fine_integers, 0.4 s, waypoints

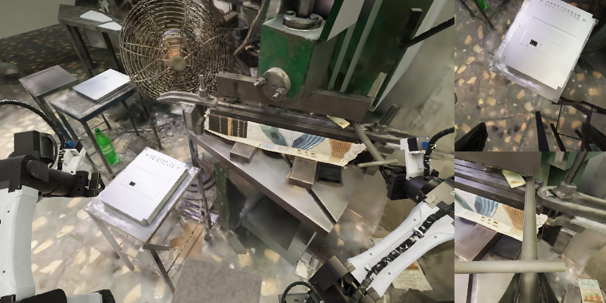R 235 -470 381, 90 2 -44, 4 -100 3, 18. L 276 348 309, 48 -2 -88, -4 -100 0, 93. Camera -122 -41 863, 68 -3 -73, -5 -100 -1
23477,-47012,38111,26570,845,16638,1793,27589,34847,30852,30364,-572,7776,9320

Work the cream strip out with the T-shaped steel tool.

22731,-45275,37780,26864,985,16849,0,27579,34841,30847,30360,-566,7770,9320
